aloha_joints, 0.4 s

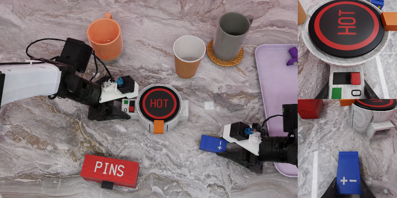R joints 3 92 17 9 -54 -63, 217 -162 16, 21 82 -54, 97 -23 3, 34. L joints -17 114 61 -21 46 68, 318 80 24, -4 -74 -68, -100 4 1, 44. Camera -5 1 723, 45 2 -89, 1 -100 -2
[-0.298, 1.995, 1.058, -0.370, 0.803, 1.193, 0.47, 0.051, 1.605, 0.302, 0.153, -0.951, -1.103, 0.36]

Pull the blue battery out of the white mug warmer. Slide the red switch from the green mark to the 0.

[-0.297, 1.992, 1.055, -0.360, 0.796, 1.194, 0.03, 0.049, 1.612, 0.307, 0.129, -0.939, -1.114, 0.27]
